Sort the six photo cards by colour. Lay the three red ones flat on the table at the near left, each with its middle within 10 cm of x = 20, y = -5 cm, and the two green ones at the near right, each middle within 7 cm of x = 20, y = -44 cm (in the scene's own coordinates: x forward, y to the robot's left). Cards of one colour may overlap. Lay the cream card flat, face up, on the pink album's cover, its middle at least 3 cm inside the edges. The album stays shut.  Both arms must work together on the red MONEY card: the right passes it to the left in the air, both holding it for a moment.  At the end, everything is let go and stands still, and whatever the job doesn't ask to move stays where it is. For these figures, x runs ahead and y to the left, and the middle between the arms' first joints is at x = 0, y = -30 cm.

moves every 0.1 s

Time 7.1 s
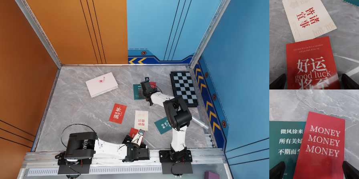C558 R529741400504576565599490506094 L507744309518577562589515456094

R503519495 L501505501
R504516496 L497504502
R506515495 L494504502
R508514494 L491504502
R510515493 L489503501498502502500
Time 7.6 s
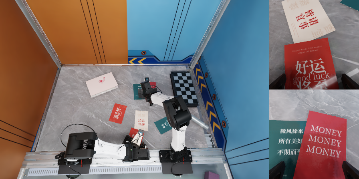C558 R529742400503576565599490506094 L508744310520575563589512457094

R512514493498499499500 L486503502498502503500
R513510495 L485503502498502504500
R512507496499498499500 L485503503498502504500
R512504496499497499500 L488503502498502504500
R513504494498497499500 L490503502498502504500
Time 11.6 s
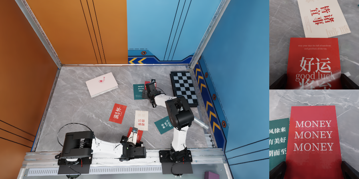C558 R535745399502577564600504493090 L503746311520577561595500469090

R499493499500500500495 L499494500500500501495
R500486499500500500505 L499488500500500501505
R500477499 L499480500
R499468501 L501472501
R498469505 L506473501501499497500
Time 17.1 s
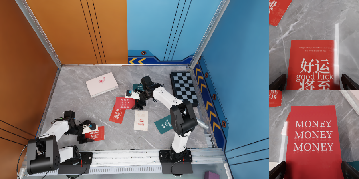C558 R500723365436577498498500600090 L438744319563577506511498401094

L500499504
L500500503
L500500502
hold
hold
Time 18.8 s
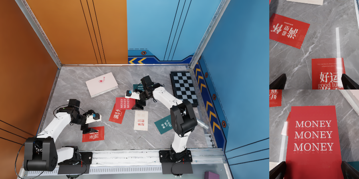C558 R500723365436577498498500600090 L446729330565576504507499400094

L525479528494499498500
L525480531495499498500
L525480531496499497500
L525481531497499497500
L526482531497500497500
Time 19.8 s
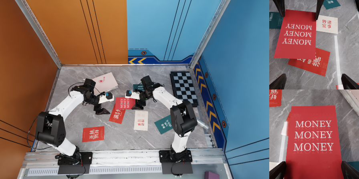C558 R500723365436577499498500600090 L466716355569572498504493400094

L526488527496501498500
L519492518496501499500
L517496516497500499500
L515498515498501499500
L516498517
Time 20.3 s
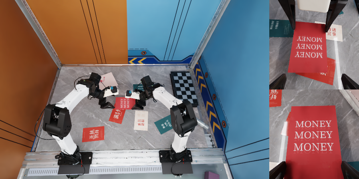C558 R500723365436577499498500600090 L472713363571571495503490401094

L515499517500501498500
L511499512
L508502507
L506505504499500499500
L505507503
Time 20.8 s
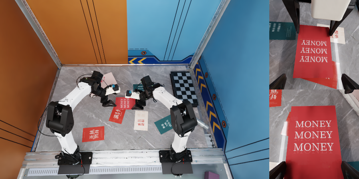C558 R500723365436577499498500600090 L474714366572570495503490401094

L505510502499501500500
L504513500498501500500
L503514499
L503511500
L504507501
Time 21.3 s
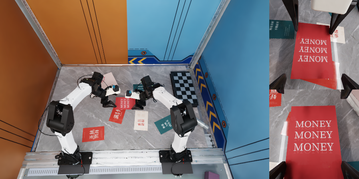C558 R500723365436577499498500600090 L474716365571570494503488401094

L504505502
L504505502
L504505502
L503505501
L502503501
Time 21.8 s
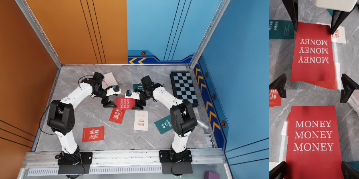C558 R500723365436577499498500600090 L475717366572570493502488401094

hold
hold
hold
hold
L503505500
L507510501501501501500
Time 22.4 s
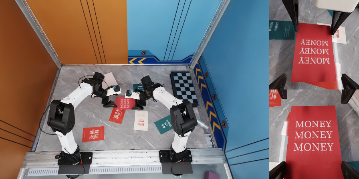C558 R500723365436577499498500600090 L476718366572569493502488401094

L506514500
L503515500
L499513501
L498510503
L498507501
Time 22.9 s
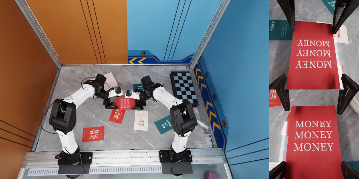C558 R500723365436577499498500600090 L478722365572569492500489401094

L498505498
L498504496
L498501495
L498499497504499501500
L498498497507499500500
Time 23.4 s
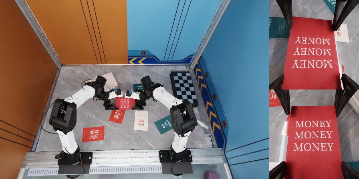C558 R500723365436577498498500600090 L477725364572569492501488401094

L498496497509499500500
L499494499510499501500
L499494501510499501500
L500494502511499501500
L499493502509499501500
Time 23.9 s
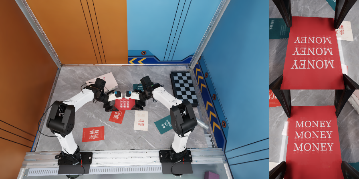C558 R499723364437577498497500600090 L477726364572569498501496400094

L499492502507499501500
L499491501504500501500
L499491501504500501500
L498492500504500502500
L499491501504499501500
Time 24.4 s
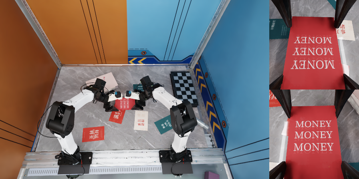C558 R499723364436577498497500600090 L477726364572570500501499400094

L499492501503499501500
L499494500
hold
L498502500
L499502500
L499502500
L499502500
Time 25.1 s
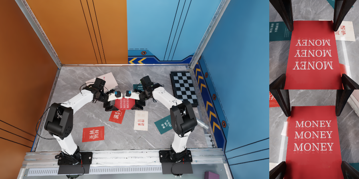C558 R499723365436577498497500600090 L477724364572570502502502400094

L499502500
L499502500
L499502500
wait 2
L499501499500500500495
L499501499500500500495
L499501499500500500490
L500501499499501500490
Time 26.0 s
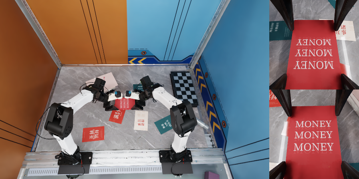C558 R499723365436577498497500600090 L477724364571570503502502400090

L500501499500501500490
L500501499500500500495
L500501499499500500495
L500501499499500500495
L500500499500500500505
L499500499
R500500500500500500514 L499501499
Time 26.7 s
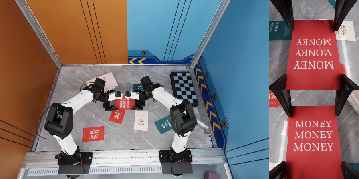C558 R499723364436577498497500600090 L477724364571570502502502400090

hold
L500500499
hold
L500498501
L500498501
L500498501
R500498501 L500498501
R502493501 L500498501
R504487501 L500498501
R506479501 L498496503504493498500
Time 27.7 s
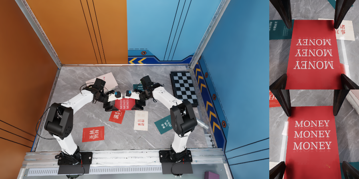C558 R500722365437577498498501600093 L477725363571570502502500400090

R508473500 L495494506508486496500
R515476492 L490492505510479495500
R522479485 L489487510511474494500
R529482478 L488486511510471494500
R533484474 L487486511509469494500
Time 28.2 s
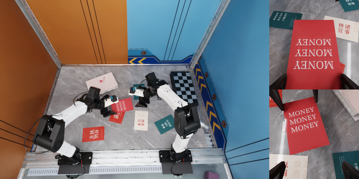C558 R507716366437578502501498600093 L471725358569569522526504404090

R534489469498496500500 L486489507506469494500
R533491469498496501500 L485491504505469495500
R532492468498495502500 L483494502503468495500
R531492467498495502500 L482496500502468496500
R529491468498495503500 L480498499501467496500
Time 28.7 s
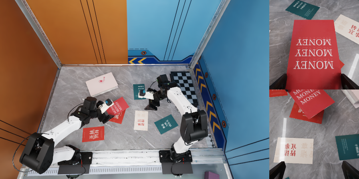C558 R522713360439579502502498600093 L464726351559568544557504418090

R527490468498495503500 L479499498500467496500
R522491470497495503500 L478499499501466496500
R517492471497495503500 L478498499502466495500
R508494475497495504500 L478498499502466495500
R501496478497495504500 L477499499502465495500
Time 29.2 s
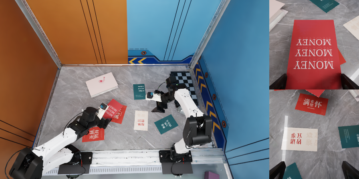C558 R532712356439579502501498600093 L457728344543567560581500442090

R497496482498496504500 L475501498501465496500
R495496484498496504500 L474505496501464496500
R495496485498497504500 L472508495500464497500
R495495486498497504500 L472510494501463497500
R496495489498498503500 L472511495501463497500
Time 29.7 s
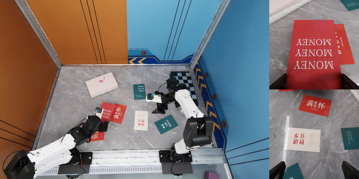C558 R531711353437578500498499600093 L451732339521569570596497473090

R497496493 L472512495502463497500
R498499496 L472515496502463497500
R499500498 L474517496502463497500
L480515499504468496500
L486511503505472495500
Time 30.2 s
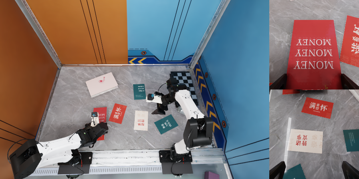C558 R531711352436577498497500600093 L444740334496572569600497508090

L492503507508480494500
L497500509508486494500
L499497509508491496500
L498500507507494498500
L494501503504496502500
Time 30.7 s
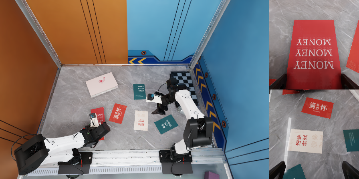C558 R531711352436577498497500600093 L443742334491571570598493520090

L492502501503497503500
L492501501502497504500
L490502500502497506500
L489502499501498507500
L488503499501498507500
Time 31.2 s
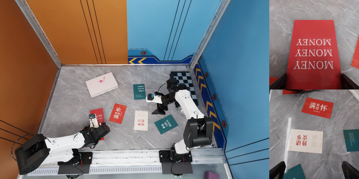C558 R531711352436577498497500600093 L442744333489572569598496521090

L490501500502498506500
L491500501502498505500
L493499502503498504500
L494498503503498504514
L495498503503498503505
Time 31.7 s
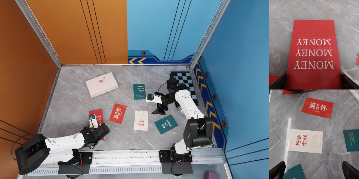C558 R531710352436577498497500600093 L440744333487572568598498521092

L495498503504498503500
L496498503503498503500
L497499502502498502500
L499499502
L501498502
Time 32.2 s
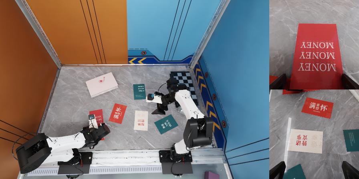C558 R531710352436577498497500600093 L439744333483570569597501523094

L502499501
L502499501
L502499501
L503499501
L503499501
L503499501
L503498501
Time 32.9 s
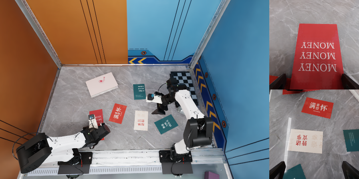C558 R531711352436577498497500600093 L439744333483570569597501523094

L502498501
L502499500
hold
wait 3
R506496497 L500489500
R513492494 L500477500
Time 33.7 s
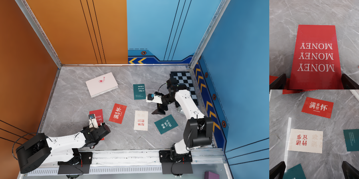C558 R531710352436577498497500600093 L439742334484570570597500523094

R521489490 L511472501500503500500
R527488487 L519476499498505502500
R526488485 L526488497496506505500
R525489484501497500500 L529495498495506506500
R520490485501496500500 L532498499495505506500
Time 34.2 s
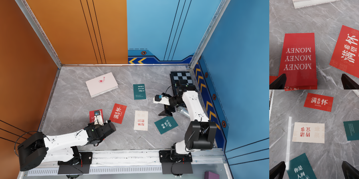C558 R542708348437577500500501600093 L451733335489570571599499516094

R517491487501496500500 L533499500496505504500
R510493490501496500500 L536500500497505503500
R505495493501497500500 L535501500497505503500
R502496496 L536502500497505503500
R501496498 L536502501496506503500
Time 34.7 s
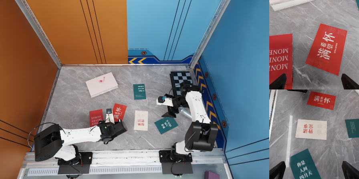C558 R545706346437577499498500600093 L468731337493571570600502508094

R501497498 L537503500496506503500
R501497499 L537505500496506504500
R501497499 L537506499496507505500
R501497500 L536507499496508505500
L536507499495508505500
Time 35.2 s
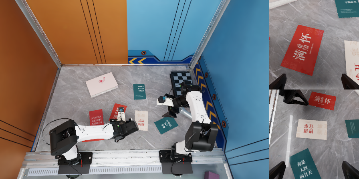C558 R545706346437577499497500600093 L485731339497572569600503501094

L537507499495508506500
L537508499495508506500
L536509498496508506500
L535510498496509507500
L536511499496509507500
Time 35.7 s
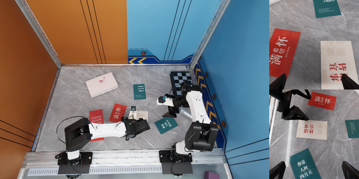C558 R545705345437577498497500600093 L502731340502573568600504493094

L536512499495509507500
L534513499495508507500
L521513498496506507500
L518514497497506505500
L514515497497506505500
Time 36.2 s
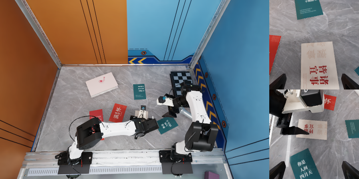C558 R545705345437577498497500600093 L515732342504574567599506486094

L517515499497505503500
L517514499497505503500
L512513499498504502500
L506515497498504503500
L501516497497503504500
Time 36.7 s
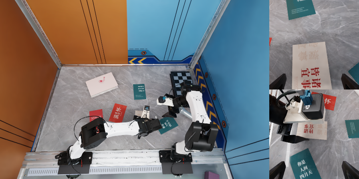C558 R545705345437577498497500600093 L520734342506575566598507483094

L499519496497503505500
L498520497497503505500
L497520497497503505500
L497519497497503504500
L497518497497502504500
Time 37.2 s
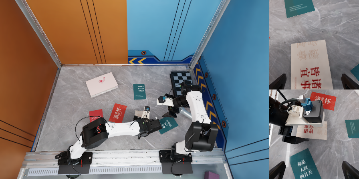C558 R545705345437577498497500600093 L520736342505575565598509482094

L497517497498502504500
L496517497498502504500
L496515497498502504500
L496515497498502503500
L495515497498502504500
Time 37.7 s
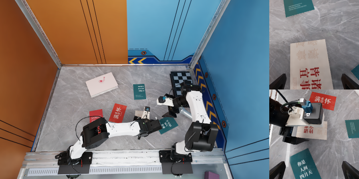C558 R545705345437577498497500600093 L520738342505576565598509482094

L496514497498501503500
L498509498498501502500
L499504499
hold
hold
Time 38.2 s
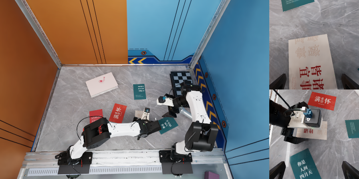C558 R545705345437577498497500600093 L519741341504577564597512480094

L500498501
L500498501
L500498501
L500498501
L500498501
L500498501
L500498500
L500498500
L501496501500502502500
L501494502501504503500
L502498502501504503500
L503502501501503502500
L503504501
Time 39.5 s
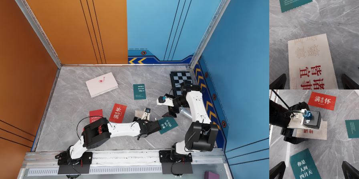C558 R545705345437577498497500600093 L519741341504577563596514477094

L502507501
L501509501
L500512501
L499514500
L498515500
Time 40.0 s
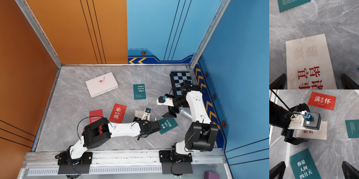C558 R545705346437577498497500600093 L520742341505577564596513477094

L496512500
L493508501
L492506501
L492503501500501501500
L490502500
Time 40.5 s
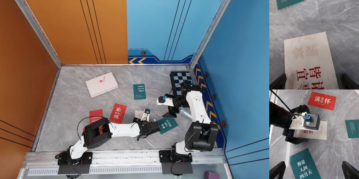C558 R545705346437577498497500600093 L519744341506576564596512477094

L487502501499502502500
L485501501499502503500
L484501501499502503500
L488501500499502503500
L491501500499502503500
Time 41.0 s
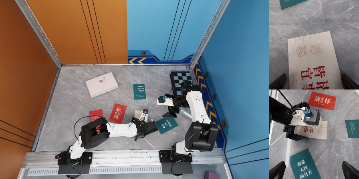C558 R545705346437577498497500600093 L516744341507576565596512475094

L493501500499501503500
L493501500499501503500
L493503500498496498500
L493504500498491494500
L493505500497487491500
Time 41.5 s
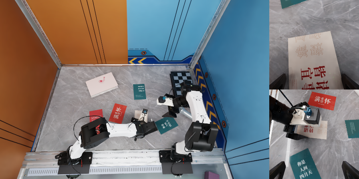C558 R545705346437577498497500600093 L516745341507576565597509478094

L493505500497485490500
L494504500498488492500
L495503500498492495500
L496502500499495497500
L497501500499497498500
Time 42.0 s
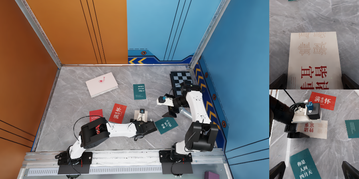C558 R545705346437577498497500600093 L515746341507577564599502488094

L497501501
L497501501
L497500501
L497500500
L498500500
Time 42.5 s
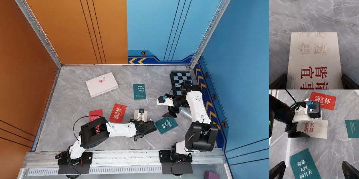C558 R545705346437577498497500600093 L515746341507577564599500489094

hold
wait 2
L499500499500500501495
L499500499500500501495
L499500499500500501490
L499500499500500501490
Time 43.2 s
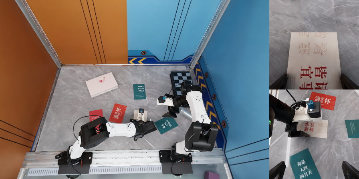C558 R545705346437577498497500600093 L514746341507577564599500490090

L500500499500500501490
L500500499500500501495
L500500500500500501495
L500492500500500501495
L500485500500500501505
